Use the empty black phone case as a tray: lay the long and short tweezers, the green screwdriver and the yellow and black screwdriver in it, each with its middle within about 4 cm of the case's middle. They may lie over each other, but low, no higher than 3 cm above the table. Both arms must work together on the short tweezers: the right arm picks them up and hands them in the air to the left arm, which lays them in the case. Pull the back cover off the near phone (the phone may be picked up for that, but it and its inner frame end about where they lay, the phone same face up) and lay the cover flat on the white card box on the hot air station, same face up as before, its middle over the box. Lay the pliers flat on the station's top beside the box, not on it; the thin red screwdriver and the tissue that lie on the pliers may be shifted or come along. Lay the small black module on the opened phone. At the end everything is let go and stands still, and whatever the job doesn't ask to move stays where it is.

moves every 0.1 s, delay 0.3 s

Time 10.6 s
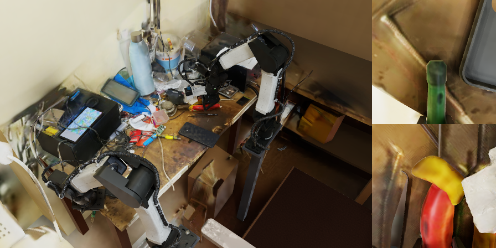C547 R521760512476597496487501599026 L421759391502595531600497501016

R505486476497525502490 L525484508501454499490
R504486480494527502490 L521491507501450498490
R501486492484521503490 L514489509503448502490
R499485499474514504490 L510485511504447505490
R495483503464507506490 L508484511504448506490
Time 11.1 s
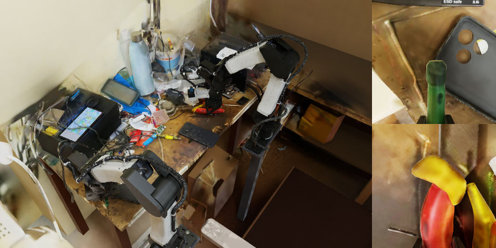C547 R525757503478597499510503599026 L434751396491596526592498539016

R490480505459503509490 L506484510505449507490
R487478499458499512490 L504486507504453506490
R491478494458498512490 L504488504504458506490
R493479491464497510490 L502495501504464505490
R493480490470498509490 L500501501503470505490
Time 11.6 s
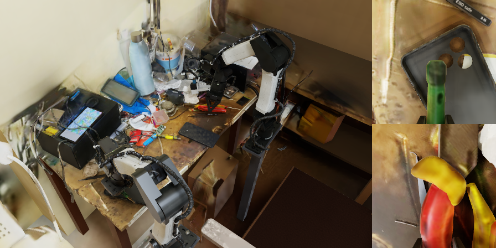C547 R526756507474589463525544586026 L443750401476596514556502583016

R494482489480498507490 L497508499502478504490
R495483488486499506490 L495515498501485503490
R495483488489499505490 L493514499502490504490
R495483490491500504490 L492511503503494505490
R494484491491501504490 L491506506504496505490
